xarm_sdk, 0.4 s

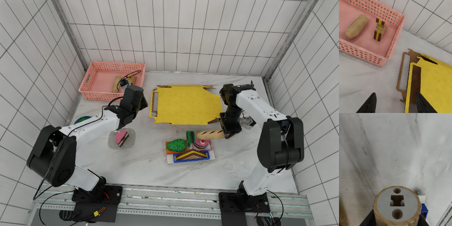R 269 -240 101, -15 -3 -99, -98 -15 16, 40. L 398 175 164, 83 2 -56, 26 -90 35, 56. Camera -145 0 856, 56 3 -83, 5 -100 1
right.set_servo_cartesian([269.2, -240.1, 101.2, 171.0, -0.2, -81.2])
right.set_gripper_position(369)
left.set_servo_cartesian([397.7, 175.2, 163.9, 147.9, -48.5, 41.6])
left.set_gripper_position(517)

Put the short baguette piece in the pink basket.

right.set_servo_cartesian([269.3, -240.0, 102.8, 171.4, -0.2, -81.2])
right.set_gripper_position(0)
left.set_servo_cartesian([313.5, 133.2, 125.1, 116.0, -28.6, 59.9])
left.set_gripper_position(509)
